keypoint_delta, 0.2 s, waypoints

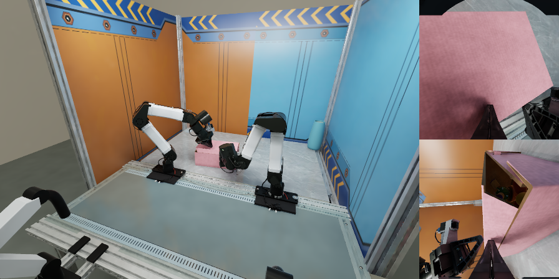R 78 520 1006, -15 17 97, 3 99 -16, 0. L 8 501 1067, 52 83 22, 79 -37 -49, 0. Camera 634, 0 39 92, 100 0 0

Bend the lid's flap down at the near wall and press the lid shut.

R501507495499499501499499501 L504489502497501501496501501
